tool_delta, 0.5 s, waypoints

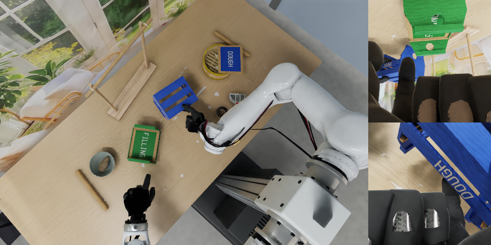R 3 1009 264, -64 -13 76, 10 -99 -9, 44, tips -14 -125 180, -6 -190 185, 3 -140 115, 13 -136 104, 23 -130 90. L -122 952 -54, 44 81 39, -46 -18 87, 24, tips -26 135 182, -25 179 184, -9 137 114, 2 136 103, 13 133 91. Camera 1130, 1 98 20, 100 -1 0

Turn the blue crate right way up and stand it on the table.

R511515527462509489482t500499500i500499500r500500500l500500500 L500500500500500500503t501500500i501499500
